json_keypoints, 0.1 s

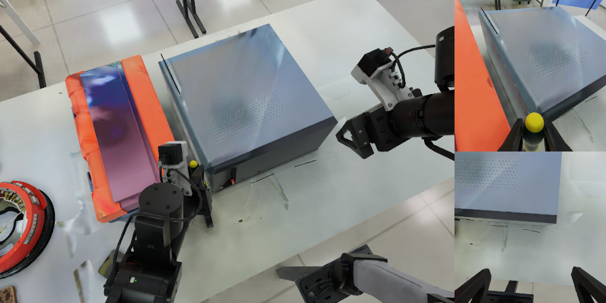R 254 -310 291, 45 5 -89, 9 -100 -1, 89. L 327 3 210, 71 -51 -49, -48 -86 20, 23. Camera 135 15 713, 37 -16 -91, -40 -92 0
{"right": {"points": [200.7, -315.6, 398.3, 249.7, -255.0, 291.9, 259.1, -364.1, 290.5]}, "left": {"points": [241.8, 63.7, 268.9, 316.6, -15.8, 214.7, 337.1, 20.9, 206.0]}}

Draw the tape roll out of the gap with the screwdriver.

{"right": {"points": [200.6, -315.6, 398.3, 249.6, -254.7, 291.8, 259.2, -364.6, 290.5]}, "left": {"points": [233.6, 67.8, 266.0, 313.7, 1.1, 205.7, 323.1, 18.4, 202.3]}}
